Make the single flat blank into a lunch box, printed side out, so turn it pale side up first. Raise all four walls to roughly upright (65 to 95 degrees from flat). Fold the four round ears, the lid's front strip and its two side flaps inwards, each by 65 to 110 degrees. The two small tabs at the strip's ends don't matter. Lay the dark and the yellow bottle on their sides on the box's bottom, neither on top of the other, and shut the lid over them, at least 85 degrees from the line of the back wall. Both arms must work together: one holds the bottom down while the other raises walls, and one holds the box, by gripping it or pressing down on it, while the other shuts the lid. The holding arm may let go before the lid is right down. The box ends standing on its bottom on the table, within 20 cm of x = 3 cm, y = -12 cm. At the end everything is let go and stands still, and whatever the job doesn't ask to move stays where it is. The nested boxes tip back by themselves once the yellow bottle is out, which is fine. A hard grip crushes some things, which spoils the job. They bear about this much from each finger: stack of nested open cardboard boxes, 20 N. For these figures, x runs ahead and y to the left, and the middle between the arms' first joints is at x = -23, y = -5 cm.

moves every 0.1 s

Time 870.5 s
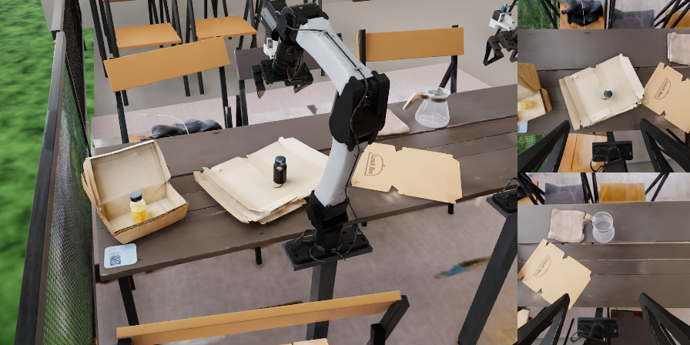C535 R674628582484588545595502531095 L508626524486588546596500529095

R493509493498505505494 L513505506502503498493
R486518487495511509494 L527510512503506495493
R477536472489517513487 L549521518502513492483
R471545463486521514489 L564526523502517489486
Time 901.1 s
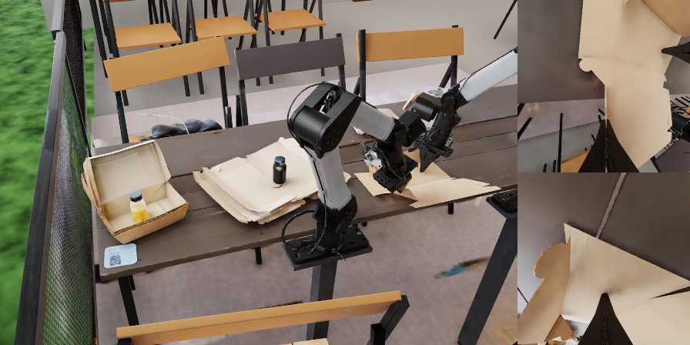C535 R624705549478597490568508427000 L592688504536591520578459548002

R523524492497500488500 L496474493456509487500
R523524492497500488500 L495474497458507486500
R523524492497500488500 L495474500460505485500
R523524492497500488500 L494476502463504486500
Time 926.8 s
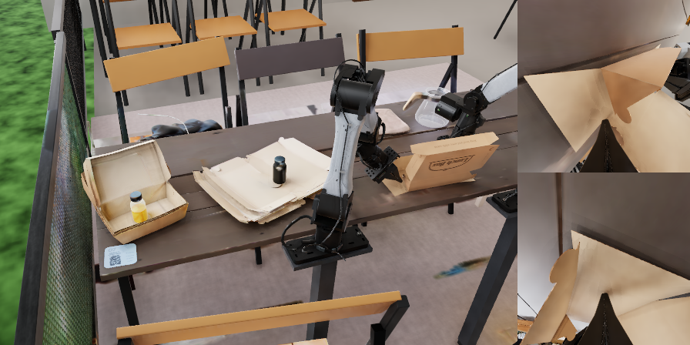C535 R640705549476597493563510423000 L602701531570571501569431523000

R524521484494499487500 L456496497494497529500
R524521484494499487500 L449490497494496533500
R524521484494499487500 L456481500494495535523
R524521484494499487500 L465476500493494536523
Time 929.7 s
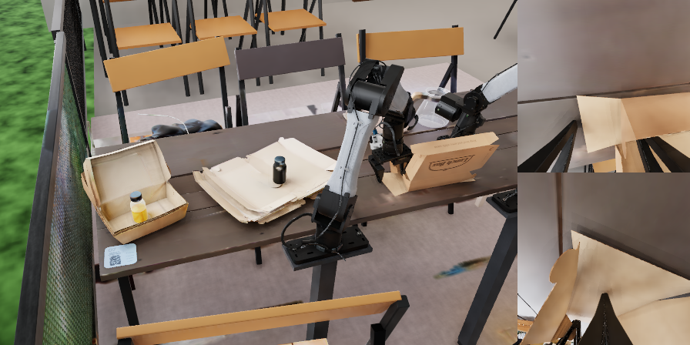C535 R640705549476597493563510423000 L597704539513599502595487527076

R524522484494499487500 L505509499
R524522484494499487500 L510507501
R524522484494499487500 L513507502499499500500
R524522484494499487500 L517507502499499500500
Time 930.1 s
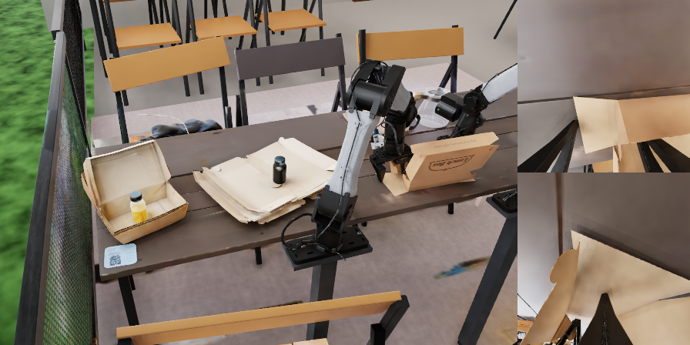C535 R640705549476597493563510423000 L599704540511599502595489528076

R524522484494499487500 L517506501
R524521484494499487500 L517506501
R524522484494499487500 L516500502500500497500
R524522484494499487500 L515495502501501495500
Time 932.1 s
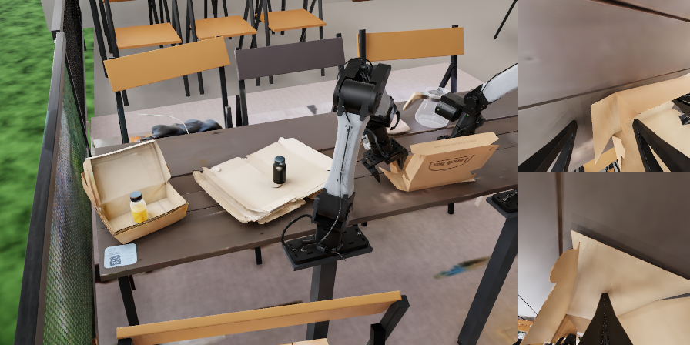C535 R640705549476597493563510423000 L596701539538592509588461527076

R524522484494499487500 L520492502499500497494
R524522484494499487500 L521487502499500498494
R524522484494499487500 L520483503499500498493
R524521484494499487500 L518483503
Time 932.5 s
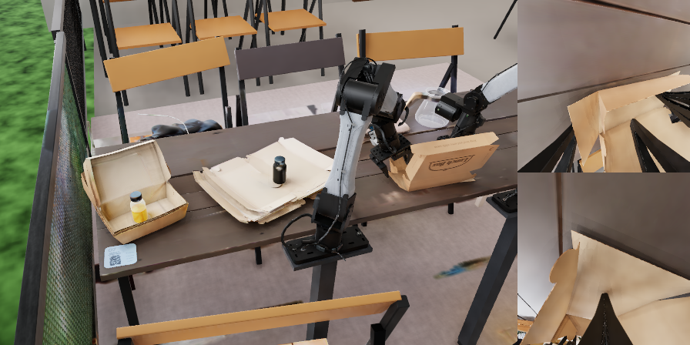C535 R640705549476597493563510423000 L602697541539592509588460526068

R524522484494499487500 L517486503500499499500
R524522484494499487500 L515488502
R524521484494499487500 L511491502501500498500
R524521484494499487500 L508492503
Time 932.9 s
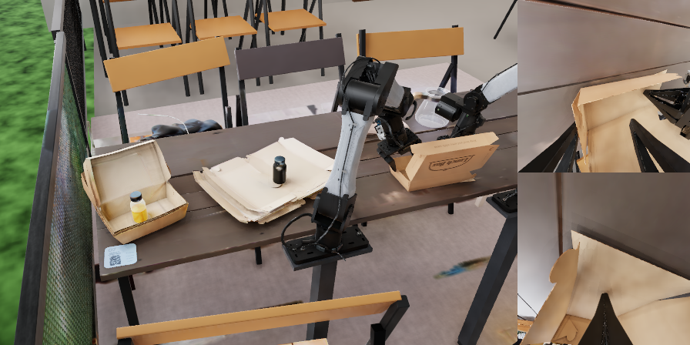C535 R640705549476597493563510423000 L607693542540591510588459526068

R524522484494499487500 L505495502
R524522484494499487500 L504496502
R524522484494499487500 L504497501
R524522484494499487500 L504498501
R524521484494499487500 L504498501
R524522484494499487500 L504498501
R524522484494499487500 L503498501
R524522484494499487500 L503498501
R524522484494499487500 L503498501
R524521484494499487500 L503498501
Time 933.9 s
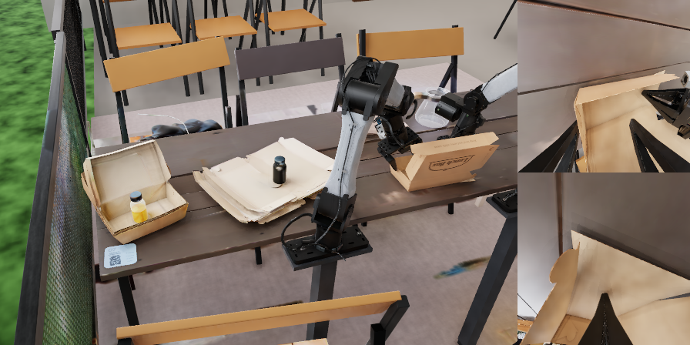C535 R640705549476597493563510423000 L607693542540591510587459526068

R524521484494499487500 L502498501
R524522484494499487500 L502498501
R524522484494499487500
R524522484494499487500
R523521483494499487500 L487507495497502511500
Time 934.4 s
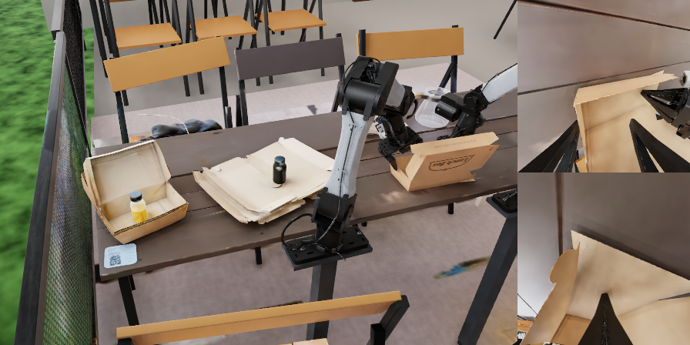C535 R640705549476597493563510423000 L607692542540591510587459526068

R522521483493499488500 L473515489493502524500
R510507491496499495500 L466517486490502532505
R498492500499500502500 L461519482488501538505
R510483496498496500500 L462518483488500537505
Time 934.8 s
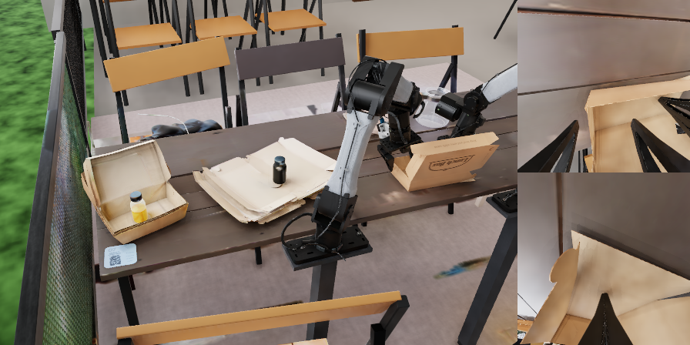C535 R640705549476597493563510423000 L605695542522597506593477527072

R522475493496492498500 L465516485489499535500
R530466493494481499500 L472515488491498528500
R532463492492470500500 L478514491492498523500
R534467491488458506500 L483514492495499515500
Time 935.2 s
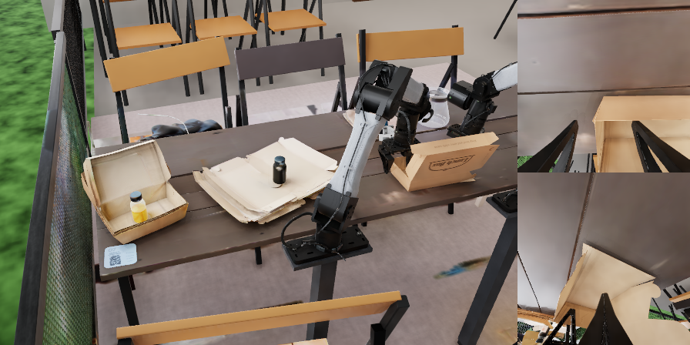C535 R649695551477597489572509431000 L602700542498600500596502527073

R536472488485450511500 L487515494497499510500
R538479487486448518500 L486514491497500507500
R538482486487448525500 L485516491497500507500
R535485478492452534500 L484518489496500507500
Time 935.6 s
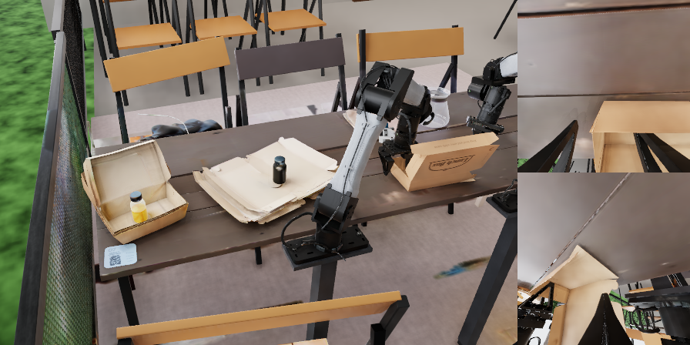C535 R663690553472591469592516463000 L602702542496600500596504528073

R531486472495455540500 L485518489496500507500
R521491460502459546500 L483517488495500508500
R512494453506463550500 L481517486494500509500
R502496447513470553500 L478519483492500511500
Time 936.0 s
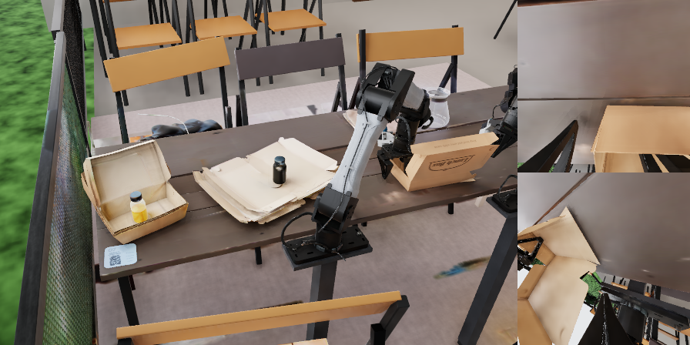C535 R673690544451577459586550493000 L601704542495600499596505527073

R496496450518476554500 L475522480491500512500
R484493457521486548500 L471527476489500514500
R475490464522493540500 L467533471487500516500
R471488476513496526500 L468531473488500515500
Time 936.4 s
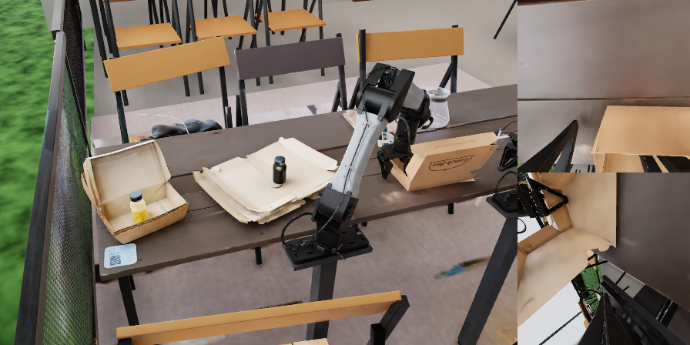C535 R671691529428558463559580511000 L601704542495600498596505527073

R473487487506497514500 L470528476488500514500
R481489498502498507500 L470528476488501514500
R486490500499500506500 L470528476488501514500
R491491500497503505500 L470528476488501514500
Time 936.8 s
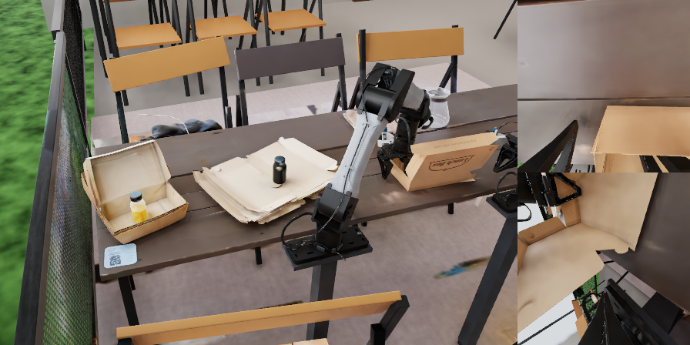C535 R667689528427557463554582519000 L601704542495600498596505527073

R493492499496503505500 L470528476488500514500
R493492499496502504500 L470528476488500514500
R493492498496502504500 L470528475488500514500
R494493498496502504500 L470528475488501514500
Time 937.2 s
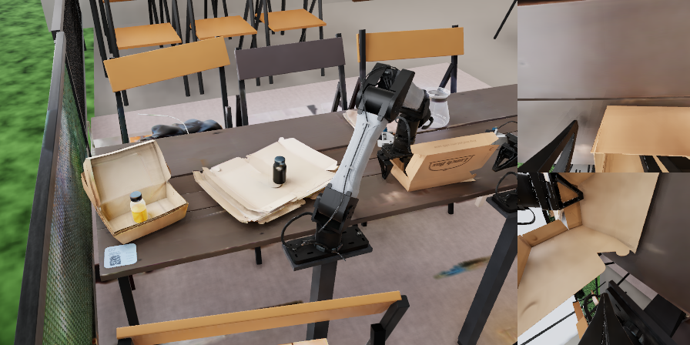C535 R666689528425556465553583518000 L601704542495600498596505527073

R496494497496501503500 L470528475488501514500
R497495496496501503500 L470528476488501514500
R498496497497500502500 L470528476488500514500
R499498497 L470528476488500514500
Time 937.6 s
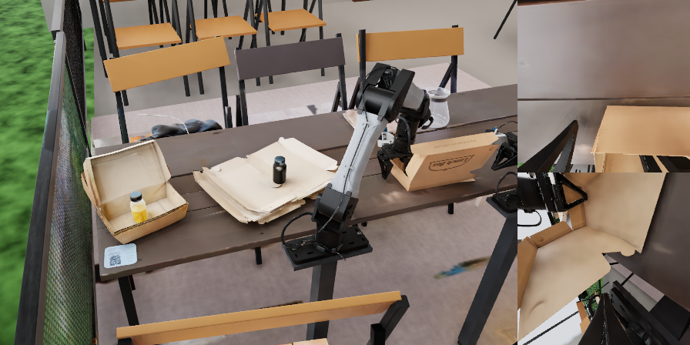C535 R665688528423553464551585515000 L601704542495600498596505527073

L470528475488500514500
L471528475488501514500
L471528475488501514500
L470528476488501514500
R490494514500502500500 L470528476488500514500
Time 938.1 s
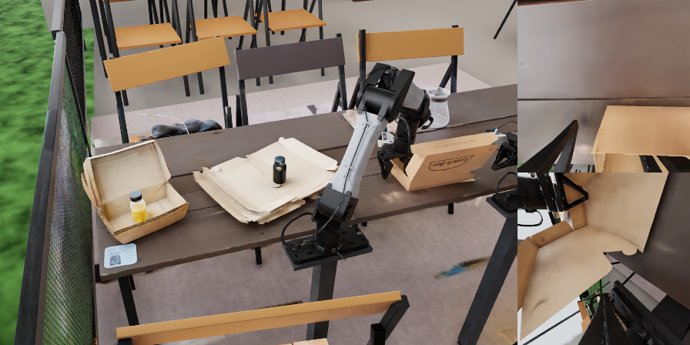C535 R665687528423552463551585514000 L601704542495600498596505527073

R480488528499504500500 L470528476488500514500
R479487535499504500500 L470528475488500514500
R482488537500506500500 L470528476488501514500
R482491530500507500500 L470528476488501514500
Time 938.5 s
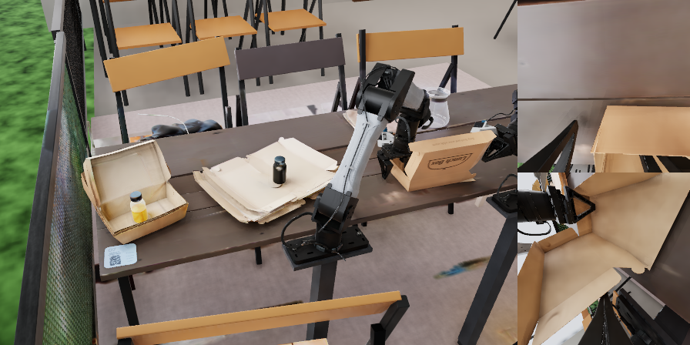C535 R659684535424552462551585515000 L601704542495600498596505527073

R480493525501505500500 L470528476488501514500
R480495518503504500500 L470528475488500514500
R482497515505503500500 L471528475488500514500
R489499510507501499500 L470528475488501514500
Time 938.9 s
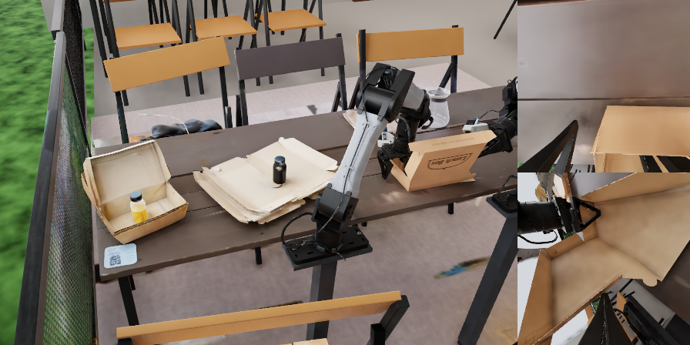C535 R654683536424551460551585512000 L601704542495600498596505527073

R495501507509498499500 L470528476488501514500
R521512501509496496500 L470528476488500514500
R545522497509495493500 L470528475488500514500
R549543494509499489500 L470528476488500514500
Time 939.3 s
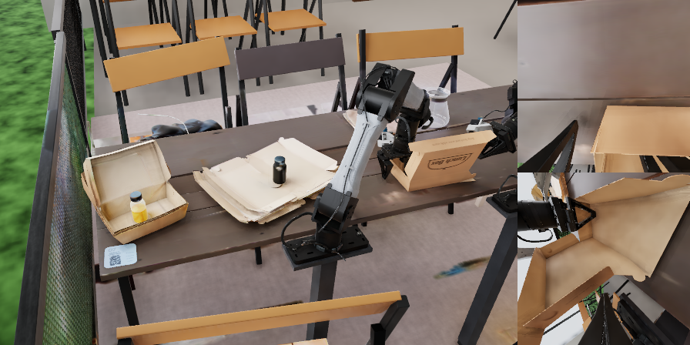C535 R659685537424555464553583514000 L601704542495600498596505527073

R542559490509500487500 L470528476488501514500
R514553487507497489500 L470528476488501514500
R494542493507496491500 L471528475488501514500
R493527503507497492500 L470528475488500514500
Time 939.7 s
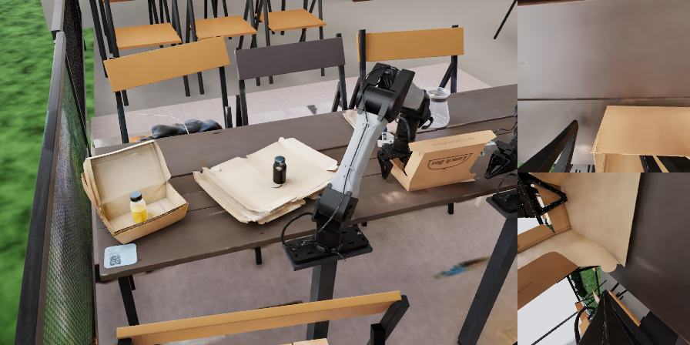C535 R663697529428558462558580514000 L601704542495600498596505527073

R496517510507500494500 L470528476488500514500
R501510516507504496500 L470528476488500514500
R502507514507504498500 L470528475488501514500
R501505512506503498500 L470528475488501514500
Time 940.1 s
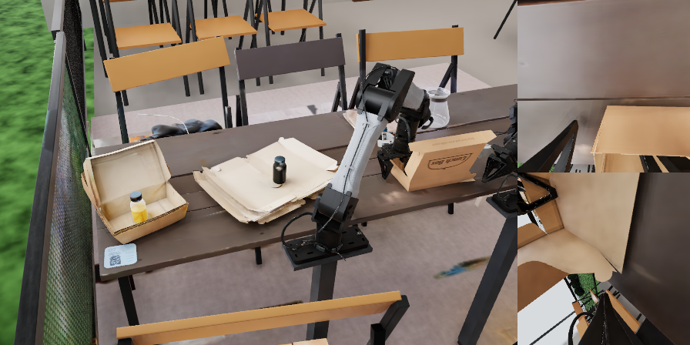C535 R662700529432562461561578516000 L601704542495600498596505527073

R501504511506502499500 L470528476488501514500
R501503509505502499500 L470528476488500514500
R501502506503501500500 L470528475488500514500
R501501504 L470528475488501514500
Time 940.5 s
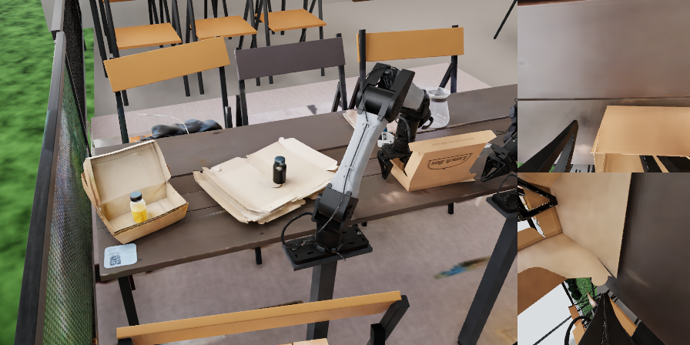C535 R662701531431564465562577518000 L601704542495600498596505527073

R500500502 L470528476488501514500
L470528476488501514500
L470528475488500514500
L471528475488500514500
L470528475488501514500
R491500517499502500500 L470528476488501514500
R482501534498505500500 L470528476488501514500
